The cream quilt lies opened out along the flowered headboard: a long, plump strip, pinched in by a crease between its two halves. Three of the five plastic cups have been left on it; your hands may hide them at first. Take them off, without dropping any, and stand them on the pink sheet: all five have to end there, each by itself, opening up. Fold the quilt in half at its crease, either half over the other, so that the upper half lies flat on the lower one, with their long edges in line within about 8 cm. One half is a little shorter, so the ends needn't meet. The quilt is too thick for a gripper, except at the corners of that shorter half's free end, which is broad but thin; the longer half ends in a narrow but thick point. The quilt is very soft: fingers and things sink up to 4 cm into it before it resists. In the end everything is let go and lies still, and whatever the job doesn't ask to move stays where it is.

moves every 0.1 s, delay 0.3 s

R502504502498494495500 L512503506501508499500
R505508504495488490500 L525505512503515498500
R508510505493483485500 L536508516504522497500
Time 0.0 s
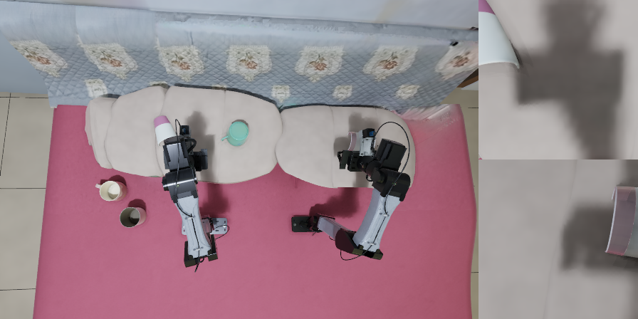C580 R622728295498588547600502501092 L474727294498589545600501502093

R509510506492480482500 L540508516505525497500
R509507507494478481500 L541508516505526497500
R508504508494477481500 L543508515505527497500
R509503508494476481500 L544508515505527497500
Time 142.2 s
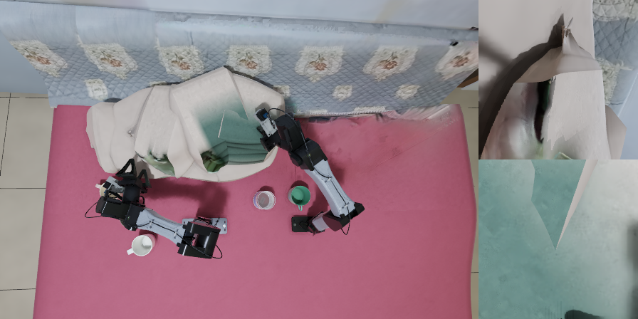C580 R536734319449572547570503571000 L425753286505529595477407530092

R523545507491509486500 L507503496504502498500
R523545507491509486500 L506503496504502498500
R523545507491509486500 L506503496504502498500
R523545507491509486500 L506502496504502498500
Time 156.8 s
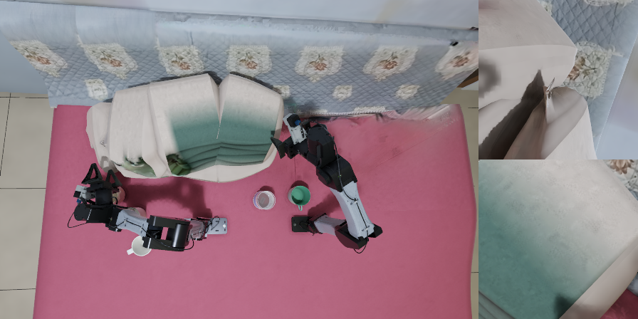C580 R558716313455562564582501557092 L390756283480521596472405515092

R546488494506515502500 L493455485494494512500
R550491494505516502500 L493454484494494511500
R544489493505514502500 L492453485494494513500
R538489493505512502500 L493455486495495513500
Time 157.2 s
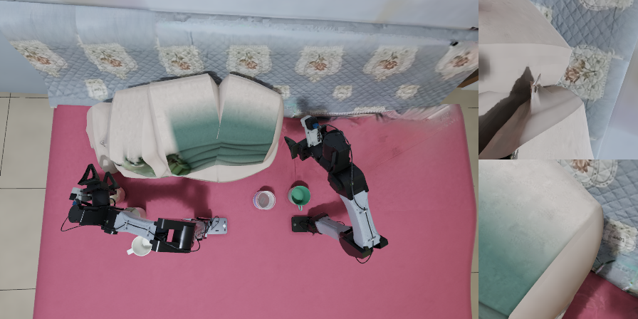C580 R570714312461558571588501547092 L390750281477527593472406521092

R532491494504510501500 L495459486495495511500
R528494494503509501500 L496462486495495510500
R524494494503508501500 L496463487496495511500
R521494494503507501500 L496465488497495511500
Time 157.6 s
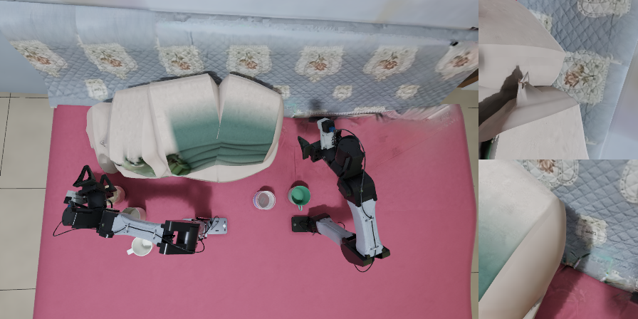C580 R581712311468555577592500538092 L390742278474532591474407525092

R520492494504506501500 L497467489497496509500
R519492494504506501500 L498469489497496508500
R518493493503506501500 L497468489498496509500
R517493493503505501500 L498469489498496509500
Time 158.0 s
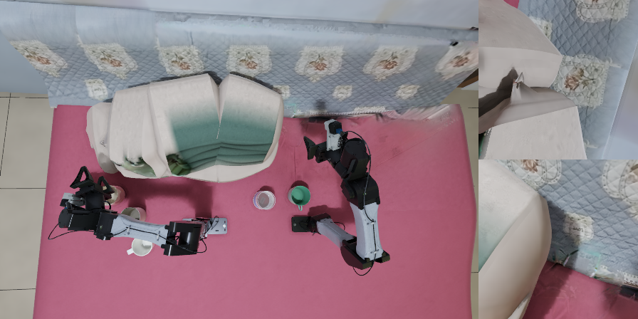C580 R586713310472555579594500533092 L390738277472535589474408528092

R514494494503504501500 L498471490498496509500
R511494494502504501500 L498473491499497509500
R508494495502503501500 L498475492499497508500
R508494495502503501500 L499476492500497507500
